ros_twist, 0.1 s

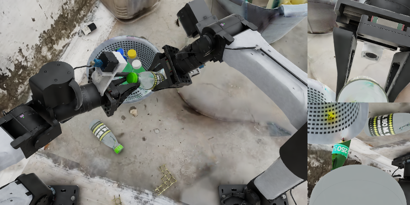R 285 -12 219, -11 72 -68, -93 -32 -19, 46. L 255 40 266, 52 -80 -30, -84 -54 -2, 29. Camera -19 -6 742, 41 -1 -91, -1 -100 1

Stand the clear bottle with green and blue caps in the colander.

right_twist: {linear: {x: 0.003, y: -0.001, z: -0.003}, angular: {x: -0.03, y: -0.02, z: -0.01}}
right_gripper: {position: 0.066}
left_twist: {linear: {x: -0.012, y: -0.020, z: 0.020}, angular: {x: -0.07, y: -0.05, z: -0.09}}
left_gripper: {position: 0.024}
